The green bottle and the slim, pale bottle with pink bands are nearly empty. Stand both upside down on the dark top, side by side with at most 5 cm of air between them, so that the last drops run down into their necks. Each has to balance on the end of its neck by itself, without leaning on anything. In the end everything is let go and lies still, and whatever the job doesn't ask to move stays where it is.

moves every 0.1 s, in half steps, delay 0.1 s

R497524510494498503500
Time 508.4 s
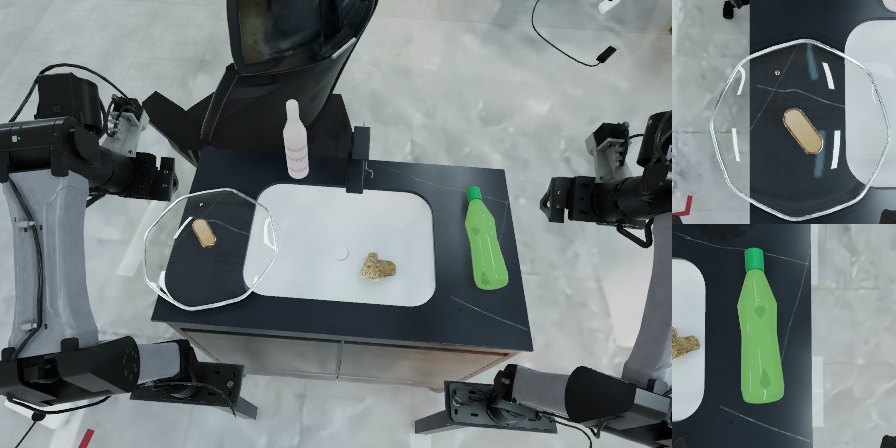C560 R602640340503587549600502491092 L424643352503589545600500493092

R495548522486496506500
R491590538477492510500
R488614553474490511500
R478634559475488514500
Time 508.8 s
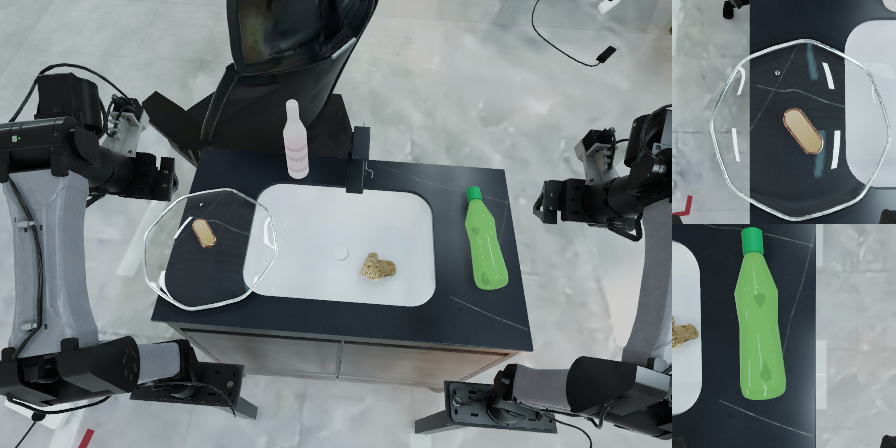C560 R602650343499592540600504491092 L424643352503589545600500493092

R473636560479486514500
R472630558485488515500
R471622555487490516500
R472604549494492512500
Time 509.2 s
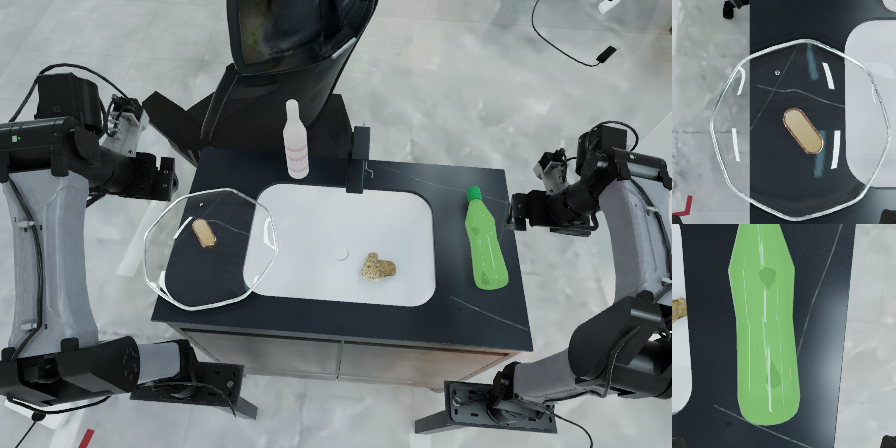C560 R599674349491597523599510495092 L424643352503589545600500493092

R473592542497494510500
R474570532501496507500
R477556526503498506500
R483532520503500506500
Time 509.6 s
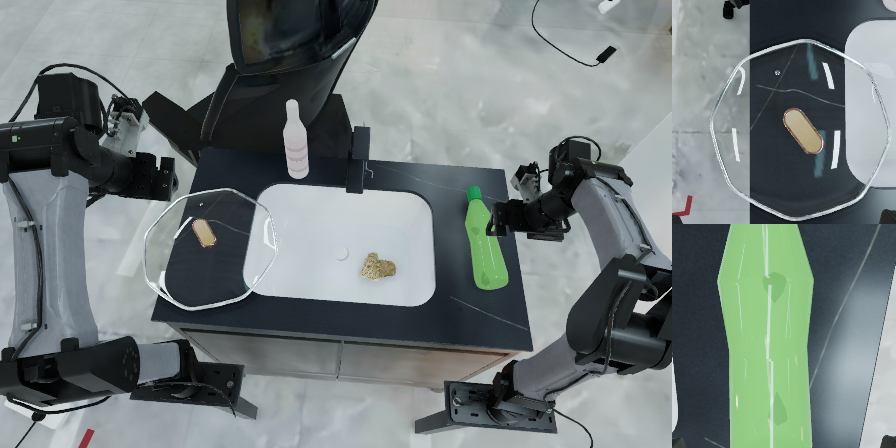C560 R597689353487597518599514498092 L424643352503589545600500493092

R486516513
R488506510
R487504504
R488506501
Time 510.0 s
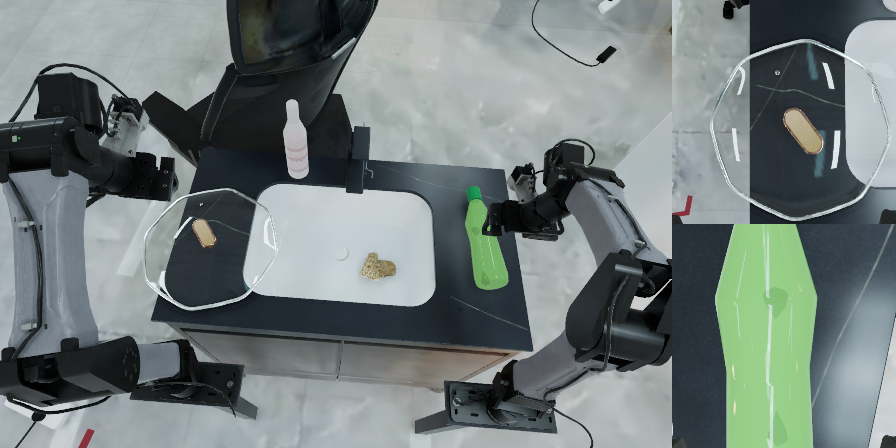C560 R596691355487597521599514498092 L424643352503589545600500493092

R487506500
R489506499
R492504498
R496500498
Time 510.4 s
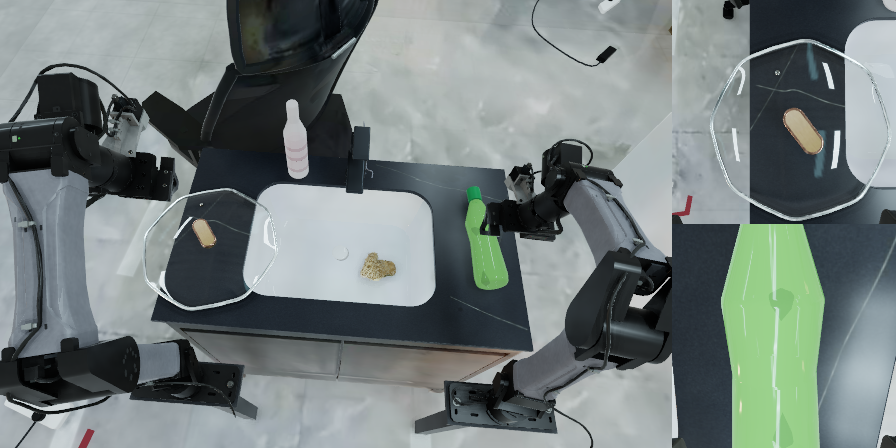C560 R595692356485597520599516498092 L424643352503589545600500493092

R498500499
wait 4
R494524503
R487548507
R485572512
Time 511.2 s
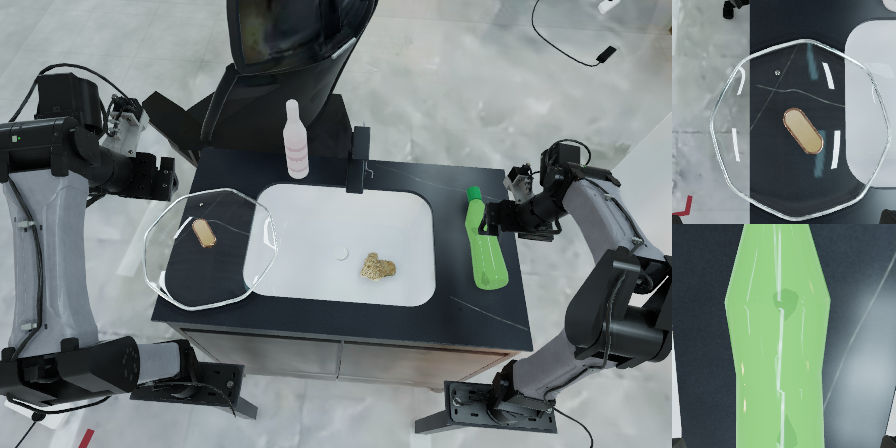C560 R594693356484597519599517498092 L424643352503589545600500493092

R486582518
R491570525506500497500
R496556529509502496500
R501536528509502496500
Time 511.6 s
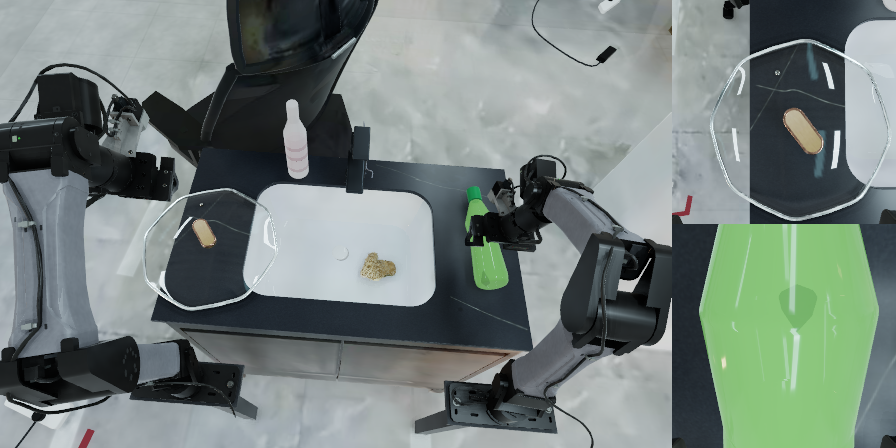C560 R591706355483597515598518498092 L424643352503589545600500493092

R505526525509502496500
R507514517506502497460
R506508510505502496460
R504506505504500497460
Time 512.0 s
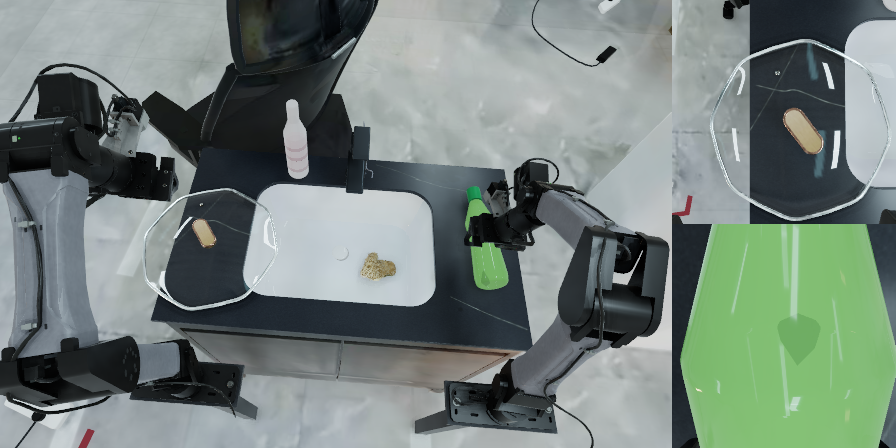C560 R590709358483597518598517498067 L424643352503589545600500493092

R505506503504500497460
R505506503502500496460
R505504503502500496460
R505490503
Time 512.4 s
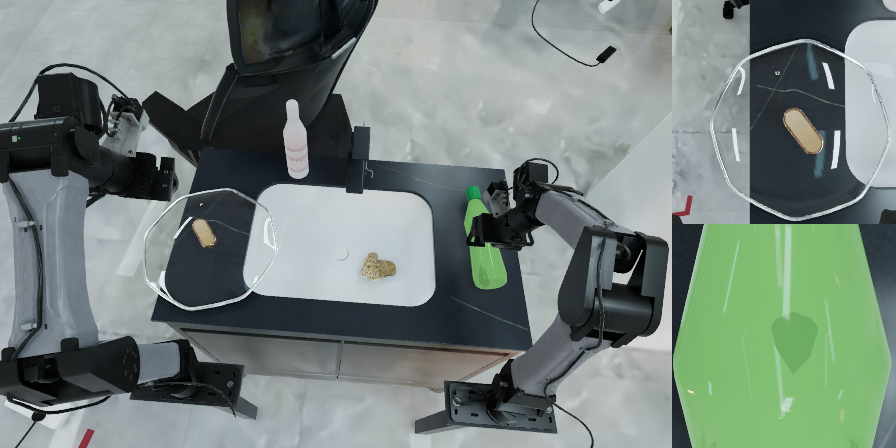C560 R590710358483597519598517498059 L424643352503589545600500493092

R505478503
R505454503
R506432501
R505432503
R505444498
R503456490
R503462490
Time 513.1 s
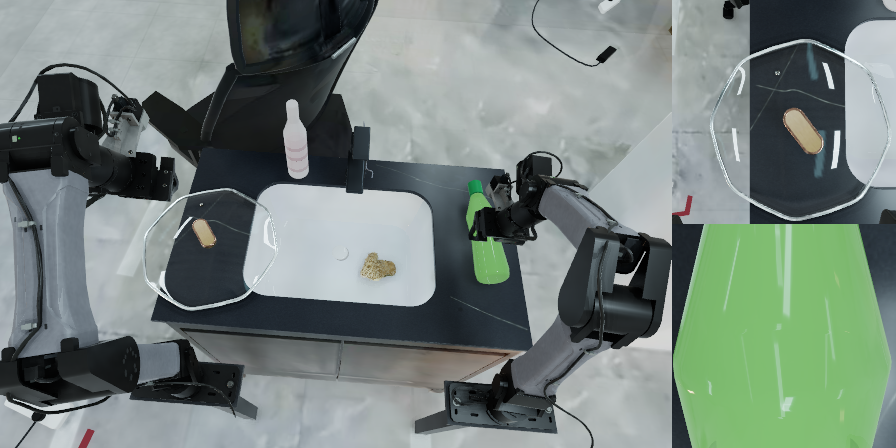C560 R590706360483597519599517498059 L424643352503589545600500493092

R503462495
R504462497
R504466500
R503476499
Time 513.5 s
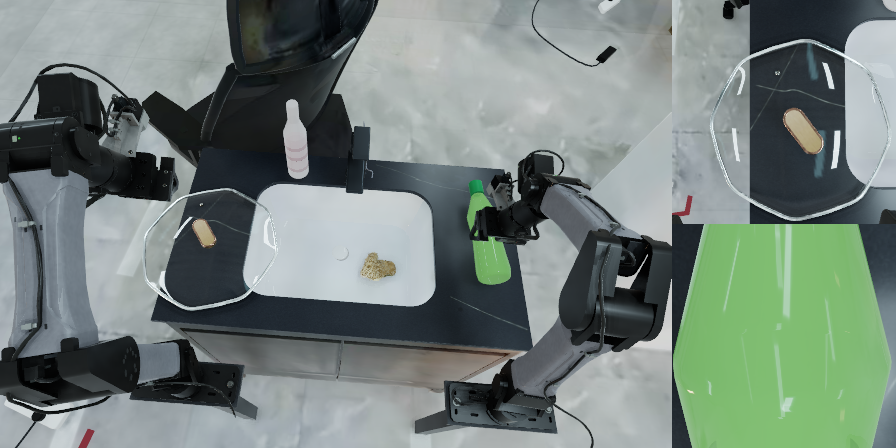C560 R590703359484597519599517498059 L424643352503589545600500493092

R502492496
R502502496
R501504498
hold
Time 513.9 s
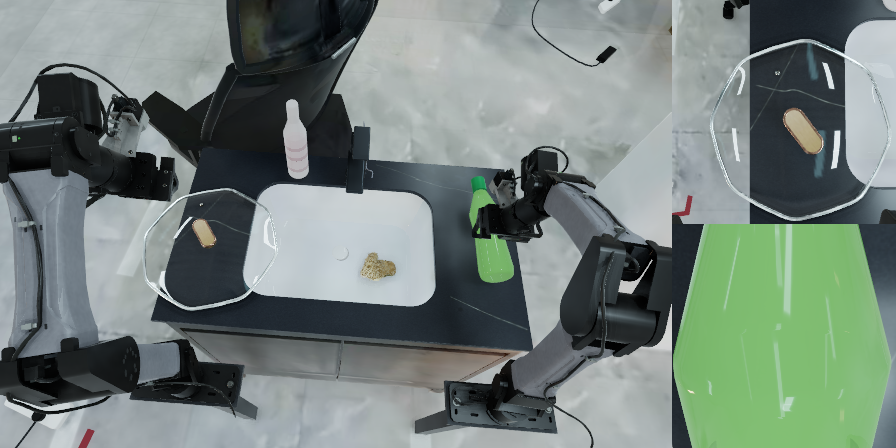C560 R591701359484597520599516498059 L424643352503589545600500493092

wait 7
R500482504501508507490 L509512518497492489500
R501460507500518513490 L516524538492484476500
R502450514499536529490 L537538580491472457500
R499452515496552546490 L557542616492464442500
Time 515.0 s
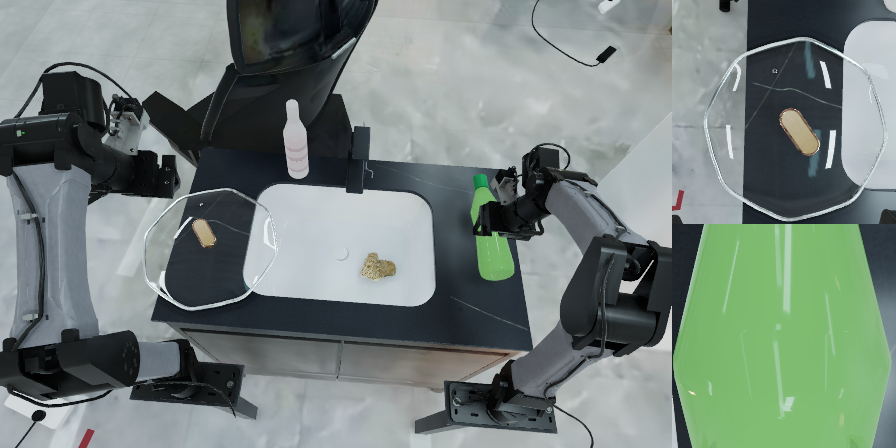C560 R591698360484596521598517495059 L424646354505590542600495497092

R502466510492564559490 L575536636495456427500
R498476508487570568490 L583522643499450420500
R496478512485570571490 L583508634498448418500
R497478519483570575490 L582502624493448418500
